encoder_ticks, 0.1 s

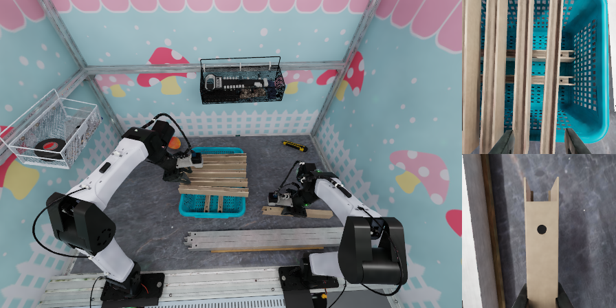R joints -4 79 49 -59 -23 -89, 220 -254 77, 4 38 -92, 100 -8 0, 19. L joints -19 99 97 -76 28 71, 314 118 208, 2 -50 -86, -100 2 -3, 44. Camera -90 -22 795, 65 -3 -76, -4 -100 1
2003,2944,2604,1378,1787,1036,19,1837,3174,3152,1183,2370,2851,44

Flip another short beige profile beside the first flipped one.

2023,2915,2566,1368,1799,1031,0,1830,3200,3158,1142,2343,2880,43
